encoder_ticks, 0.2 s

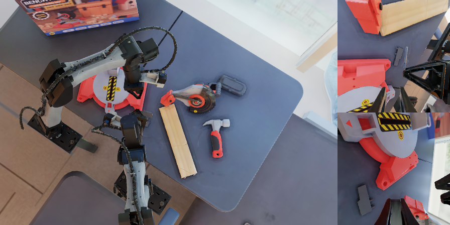R joints 42 56 19 -5 6 -67, 224 -35 83, 62 41 -67, 70 10 70, 16. L joints -25 115 98 -82 27 33, 282 -7 127, -32 -34 -88, -75 -48 46, 22. Camera 75 -276 1355, 17 11 -98, 55 -83 0
2522,2689,2270,1985,2113,1287,16,1762,3354,3160,1117,2351,2420,22

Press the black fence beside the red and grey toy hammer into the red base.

2567,2707,2241,2130,2168,1245,2,1759,3348,3140,1123,2364,2414,22
